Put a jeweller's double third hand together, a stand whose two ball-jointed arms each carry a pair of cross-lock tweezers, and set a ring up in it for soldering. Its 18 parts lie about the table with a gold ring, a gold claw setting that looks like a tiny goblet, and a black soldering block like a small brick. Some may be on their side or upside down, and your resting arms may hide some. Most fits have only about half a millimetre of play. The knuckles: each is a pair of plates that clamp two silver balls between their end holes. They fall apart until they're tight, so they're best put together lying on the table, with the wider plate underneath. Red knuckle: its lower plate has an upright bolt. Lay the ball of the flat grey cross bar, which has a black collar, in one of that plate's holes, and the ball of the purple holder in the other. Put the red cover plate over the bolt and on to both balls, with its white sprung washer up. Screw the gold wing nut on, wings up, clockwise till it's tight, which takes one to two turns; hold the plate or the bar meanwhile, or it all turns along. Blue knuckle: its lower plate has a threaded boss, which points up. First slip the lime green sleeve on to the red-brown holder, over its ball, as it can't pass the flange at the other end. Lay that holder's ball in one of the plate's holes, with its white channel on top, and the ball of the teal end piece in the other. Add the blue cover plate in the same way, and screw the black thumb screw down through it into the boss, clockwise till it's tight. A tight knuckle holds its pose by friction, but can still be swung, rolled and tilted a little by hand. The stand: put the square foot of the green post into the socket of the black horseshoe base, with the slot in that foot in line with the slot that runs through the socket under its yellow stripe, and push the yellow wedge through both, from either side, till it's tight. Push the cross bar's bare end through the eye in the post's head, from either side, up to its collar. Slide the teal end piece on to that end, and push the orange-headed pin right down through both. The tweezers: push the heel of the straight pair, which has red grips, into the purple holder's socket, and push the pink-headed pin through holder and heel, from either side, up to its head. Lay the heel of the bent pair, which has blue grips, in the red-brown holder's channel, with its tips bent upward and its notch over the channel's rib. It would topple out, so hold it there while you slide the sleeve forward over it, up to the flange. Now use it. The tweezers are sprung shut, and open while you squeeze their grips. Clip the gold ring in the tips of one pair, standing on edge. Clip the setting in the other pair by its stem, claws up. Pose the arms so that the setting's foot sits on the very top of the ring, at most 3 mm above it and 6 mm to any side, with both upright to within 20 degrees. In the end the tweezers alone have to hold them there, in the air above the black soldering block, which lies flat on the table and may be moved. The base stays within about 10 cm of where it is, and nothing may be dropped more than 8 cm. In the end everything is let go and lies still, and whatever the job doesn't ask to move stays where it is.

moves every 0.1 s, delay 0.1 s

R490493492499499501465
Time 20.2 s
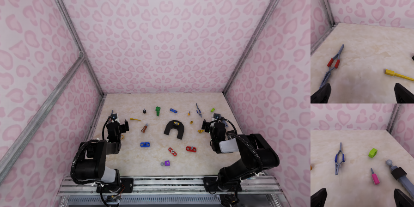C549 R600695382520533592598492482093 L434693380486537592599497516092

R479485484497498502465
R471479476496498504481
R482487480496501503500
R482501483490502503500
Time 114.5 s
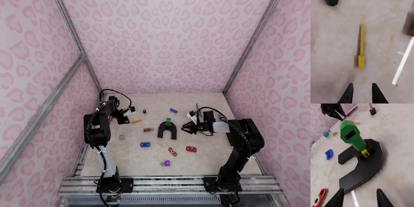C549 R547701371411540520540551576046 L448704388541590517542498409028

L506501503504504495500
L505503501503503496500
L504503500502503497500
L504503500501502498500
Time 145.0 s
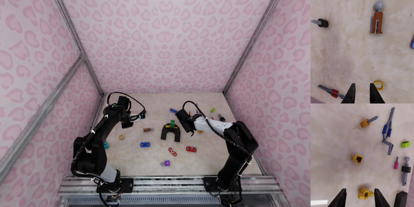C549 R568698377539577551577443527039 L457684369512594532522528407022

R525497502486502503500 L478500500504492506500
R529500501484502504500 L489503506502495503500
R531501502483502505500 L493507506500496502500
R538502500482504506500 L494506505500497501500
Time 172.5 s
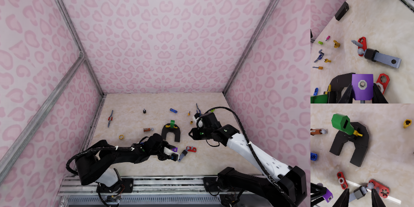C549 R555680347462583541592530525031 L529696330583552521478564427027

R486483490516469502500 L516477517528517494490
R486483489516469502500 L515477517528517494490
R486483489516469502500 L515477516528517494490
R487484488516470502500 L514477516527517494490
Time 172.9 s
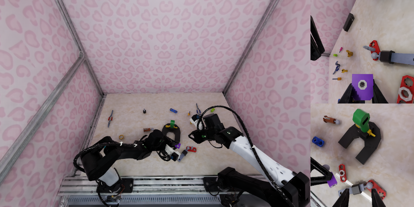C549 R553678344453579539582524551031 L533691335588543520472581448027

R488484486515469502500 L514478515527517494490
R489486489512477502500 L510483510520513495490
R491489492508484503500 L509485508519513496490
R492490494505490504500 L508486507518512496490
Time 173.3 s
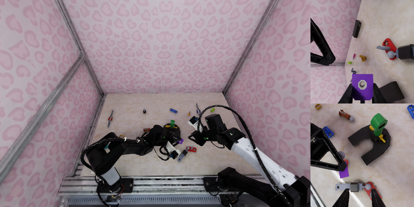C549 R551676341446576535569516570031 L537687340592535517471591469027

R493490496504493504500 L507486509518511496490
R493491496503494504500 L504490507513509497490
R494491496503495505500 L503491505511508498490
R495492497502496504500 L504492505511507498490
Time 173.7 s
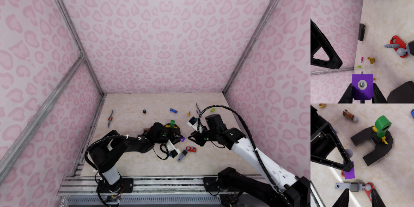C549 R550676341444576534565515574031 L540684342594531514472595485027

R496494499501497503500 L504492506511507498490
R497497501 L504494507511507498490
R499498502 L503494508511507498490
R499498502 L502494506509506498490
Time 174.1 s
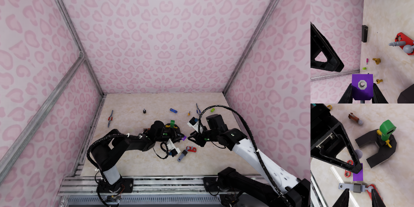C549 R549674340441573533562516577031 L541682343595528511473596495027

R500499503 L500496504506505498490
R500498502 L499497502504503499490
R500498502 L499499502502502499490
R500497502 L499499502
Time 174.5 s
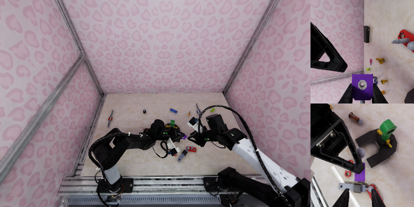C549 R549674340441574533562516576031 L542681344596526509474596500027

R499497502 L499499502
R499497502 L499499502
R500498502 L499499502
R500498501
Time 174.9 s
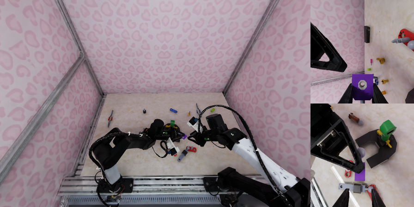C549 R549674340441573533562516577031 L542681344596526509474597501027

hold
hold
hold
hold
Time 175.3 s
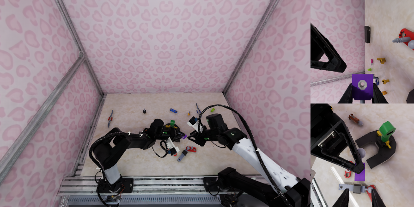C549 R549674340441573533562516577031 L542681344596525508474597502027

hold
R495507502
R491511503500501500500
R489515504
R491519503
R494520503498503499500
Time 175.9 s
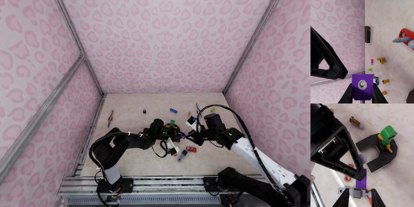C549 R546674341439572534561515577031 L542681344596525508474597502027

R495518503499503499500
R495516502499503499500
R496516502499502499500
R497516502498502499500
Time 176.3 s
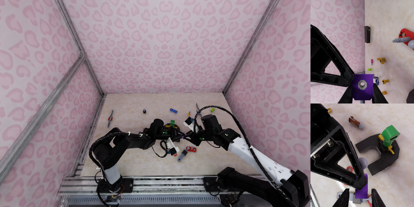C549 R544677343440572535562515577031 L542681344596525508474597502027

R498516501498502498500
R498515500498502498500
R500512499
R501511499
